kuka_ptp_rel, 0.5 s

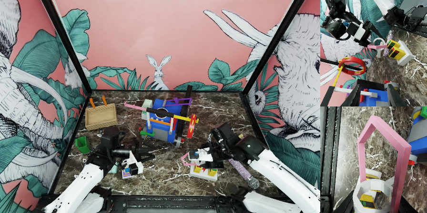R joints 38 59 57 -63 -16 -56, 156 -126 184, 14 46 -88, 98 6 19, 53. L joints -21 51 27 1 70 87, 166 84 228, 1 -99 -14, -44 12 -89, 40. Camera -122 55 888, 63 0 -77, 0 -100 1

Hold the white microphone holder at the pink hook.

R: PTP_REL {A1 6.62, A2 6.77, A3 5.57, A4 3.00, A5 -4.74, A6 -11.36}
R: GRIP(42.4)
L: PTP_REL {A1 -0.16, A2 -0.02, A3 0.20, A4 -0.33, A5 -0.37, A6 -0.21}
L: GRIP(40.1)
